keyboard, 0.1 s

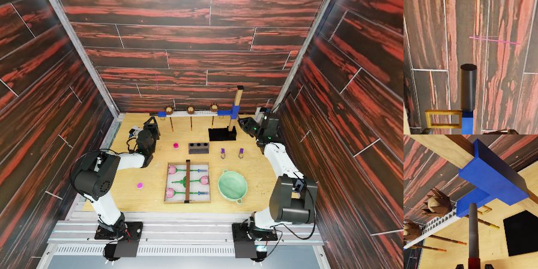R 215 595 571, -44 34 83, 66 75 4, 15. L -250 651 609, -6 0 100, 0 -100 0, 54. Camera 859, 2 78 63, 100 -2 0

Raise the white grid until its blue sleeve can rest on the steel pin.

R> w3 x15 L> a4 w7 x1
